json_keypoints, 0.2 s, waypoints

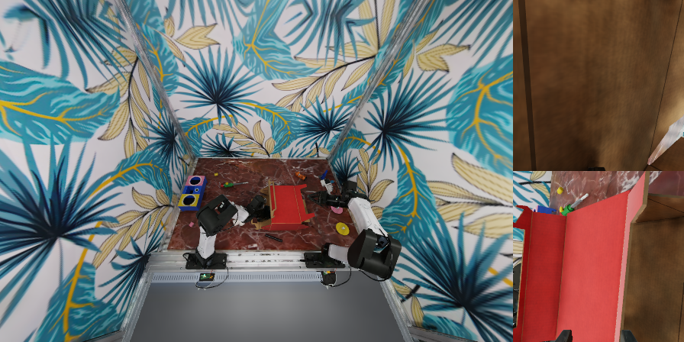R 272 -248 190, 41 77 -48, 9 -56 -82, 30. L 240 -56 13, 11 -78 -61, 8 -61 79, 0. Camera -105 62 890, 63 -2 -78, -1 -100 2
{"right": {"points": [222.4, -340.6, 248.4, 269.5, -233.8, 211.0, 273.7, -261.8, 169.9]}, "left": {"points": [227.2, 37.7, 86.3, 241.0, -62.5, 21.0, 239.4, -50.4, 5.1]}}

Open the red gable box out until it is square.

{"right": {"points": [222.8, -343.2, 248.8, 270.5, -238.8, 205.6, 271.3, -268.2, 164.8]}, "left": {"points": [223.8, 41.6, 80.3, 238.4, -54.4, 9.2, 235.8, -41.5, -5.9]}}
